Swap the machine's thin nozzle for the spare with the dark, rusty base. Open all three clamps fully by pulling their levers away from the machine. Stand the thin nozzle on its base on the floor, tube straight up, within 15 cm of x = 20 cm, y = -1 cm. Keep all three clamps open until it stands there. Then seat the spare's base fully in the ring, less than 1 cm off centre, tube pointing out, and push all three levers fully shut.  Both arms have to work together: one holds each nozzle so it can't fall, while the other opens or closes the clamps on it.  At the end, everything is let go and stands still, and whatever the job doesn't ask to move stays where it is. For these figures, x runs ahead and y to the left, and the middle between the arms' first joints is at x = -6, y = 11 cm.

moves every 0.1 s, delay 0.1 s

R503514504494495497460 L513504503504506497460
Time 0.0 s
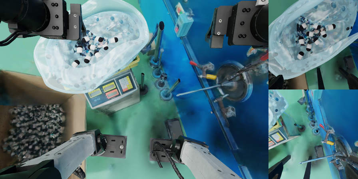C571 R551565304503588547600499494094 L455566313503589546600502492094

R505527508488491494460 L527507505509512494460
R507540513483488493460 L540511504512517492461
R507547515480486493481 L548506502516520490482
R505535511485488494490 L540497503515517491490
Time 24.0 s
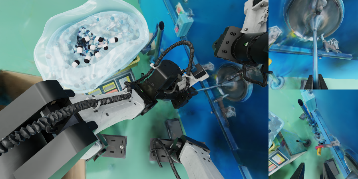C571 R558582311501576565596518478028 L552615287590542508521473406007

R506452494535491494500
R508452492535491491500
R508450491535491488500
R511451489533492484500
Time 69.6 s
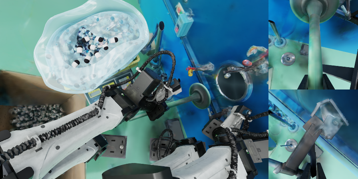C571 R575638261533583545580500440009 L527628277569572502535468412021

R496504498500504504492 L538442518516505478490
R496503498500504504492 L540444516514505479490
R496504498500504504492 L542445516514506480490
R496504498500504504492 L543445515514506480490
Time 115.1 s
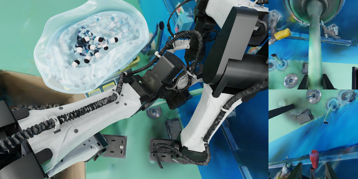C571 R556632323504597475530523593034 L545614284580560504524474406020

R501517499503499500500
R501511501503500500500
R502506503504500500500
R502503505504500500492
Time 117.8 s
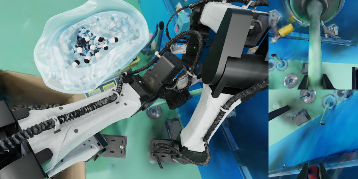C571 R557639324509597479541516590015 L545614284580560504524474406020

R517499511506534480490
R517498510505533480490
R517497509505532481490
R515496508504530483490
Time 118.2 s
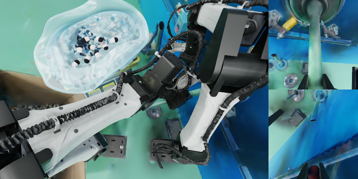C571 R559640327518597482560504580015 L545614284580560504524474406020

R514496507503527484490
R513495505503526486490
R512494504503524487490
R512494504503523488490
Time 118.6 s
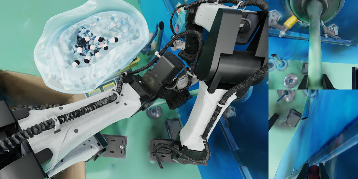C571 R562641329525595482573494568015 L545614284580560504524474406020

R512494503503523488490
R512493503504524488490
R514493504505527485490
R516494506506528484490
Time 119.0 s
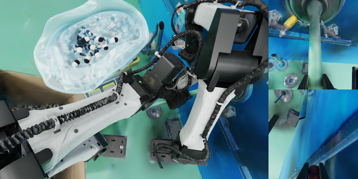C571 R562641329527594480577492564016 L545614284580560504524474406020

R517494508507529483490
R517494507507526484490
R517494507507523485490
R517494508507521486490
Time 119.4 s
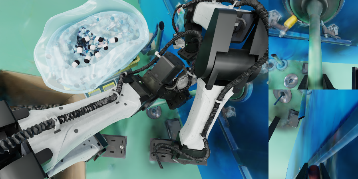C571 R562641329528593478581490558017 L545614284580560504524474406020

R517495508507520486490
R517494508507520486490
R517494507507520486490
R516495507507519487490
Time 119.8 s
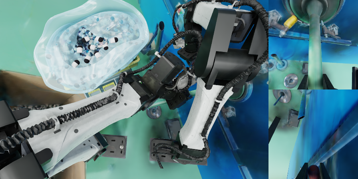C571 R562641329528593477582489556018 L545614284580560504524474406020

R516495507507517487490
R516495507508516488490
R515495507508514489490
R515495507508512490490
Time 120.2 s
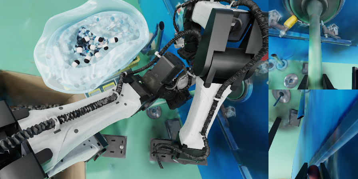C571 R563641329529592475585487551019 L545614284580560504524474406020

R515495507507510490490
R514495507506509491490
R514495507506508492490
R514495507506507492490
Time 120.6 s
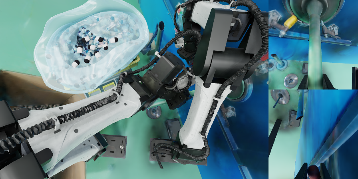C571 R563641329530592474587486548019 L545614284580560504524474406020

R514495507506507492490
R514495507506506492490
R511495506504501495490 L501499501500500499537
R508495505502497498490 L501499501500500500537
R505496504501492501490 L499502500499499501529
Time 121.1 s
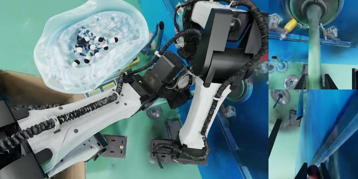C571 R563641329530592474587485547019 L548610286583555505522477405041

R502496503499487504490 L485528490492498510500
R499496502498483507518 L473529486490500514500
R497496500497479510518 L464523484488502516500
R492482498494480510515 L461513490489503514500
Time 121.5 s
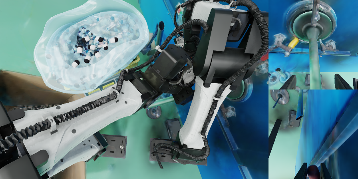C571 R564641330531592475586484548028 L549605287586551507520479404056

R481470491490482512500 L461504498490503512500
R481466495491483511500 L469499504492501509500
R482471499494483510500 L476501503493501508500
R478483495492484512500 L479508498492500509500
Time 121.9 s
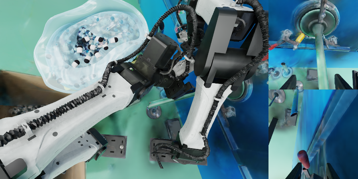C571 R566633334534592478585480549036 L543602292585553506520479404056

R474495486488484515500 L480513496491500510500
R472500484487484516500 L481515496490499510500
R471504484487484516500 L481516496489498510500
R470505485487484516500 L482518496489498510500
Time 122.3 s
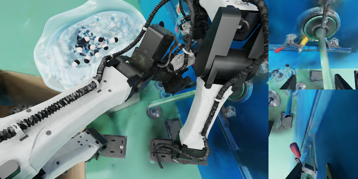C571 R567627337536591482584476549036 L542598294585552507519482404056

R470504487487484516500 L482519496488498510500
R470505487487484516500 L483519496488498510500
R471509484486484516500 L484521494488498510500
R470514481485484516500 L485524491487498510500
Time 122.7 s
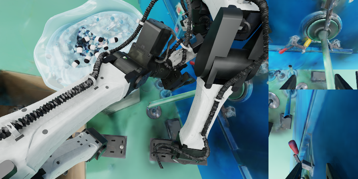C571 R567623338537592485584474548036 L541596297586551508520483403056

R470517480484484516500 L485526490487498511500
R470517481485484516500 L485526490487498511500
R471517481485484516500 L485526490487498511500
R471517482485484516500 L485526490487498510500
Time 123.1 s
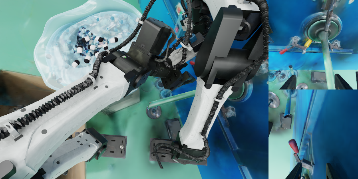C571 R567623338537592484584475548036 L540596297586551508520483404056

R472517483486484515500 L486524490488499510500
R474516486488486515500 L488522490489499509500
R479513490491488513500 L491518489491500508500
R486508496494491511500 L493513491493500506500
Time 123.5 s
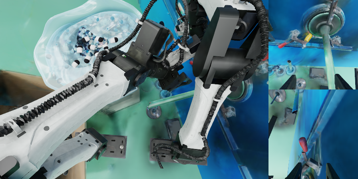C571 R563625334533592479582484555036 L538599296583555506522478405056

R492506498496493508500 L494509493495500504500
R495505499498494505500 L496506495496500503500
R498504501499496503500 L498504497
R500503501 L499502499
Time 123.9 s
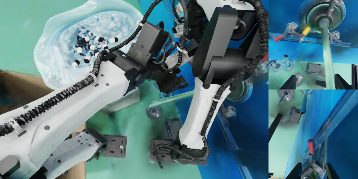C571 R560626333527593477579492561036 L537602294581559503523474406056

R501501503
R502501503
R502501503 L501498501
R502501503
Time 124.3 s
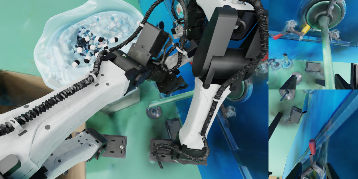C571 R560627333527593476578493562036 L537602294580559503523474406056

R502501503
R501501503
R501501503
R500501503
R500500502
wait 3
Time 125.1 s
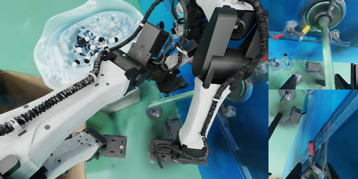C571 R560627333527594477578493562036 L537602294581559503523474406056

hold
hold
hold
hold
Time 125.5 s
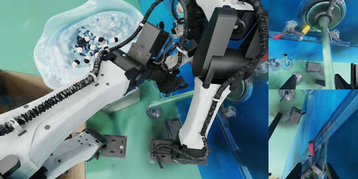C571 R560627334527594477578493562036 L537602294581559503523474406056

hold
hold
hold
hold
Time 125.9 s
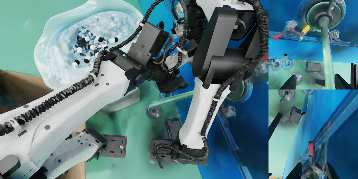C571 R560627334527594477578493562036 L537602294581559503523474406056

hold
hold
hold
hold
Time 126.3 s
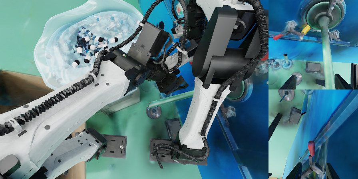C571 R560627334527594477578493562036 L537602294581559503523474406056

done
